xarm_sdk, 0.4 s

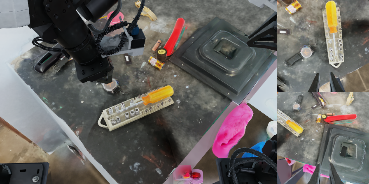R 260 -276 199, 32 55 -77, 86 -50 0, 15. L 203 58 143, 4 -29 -96, -96 -27 4, 18. Camera -85 -1 569, 50 -3 -87, -3 -100 2
right.set_servo_cartesian([259.9, -276.0, 198.7, -179.9, -39.6, 59.6])
right.set_gripper_position(138)
left.set_servo_cartesian([203.3, 58.2, 143.3, 177.7, -17.0, -73.9])
left.set_gripper_position(159)

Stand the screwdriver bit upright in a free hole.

right.set_servo_cartesian([259.9, -276.1, 198.7, -180.0, -39.6, 59.7])
right.set_gripper_position(133)
left.set_servo_cartesian([209.0, 111.1, 174.5, 178.4, -27.5, -80.4])
left.set_gripper_position(167)
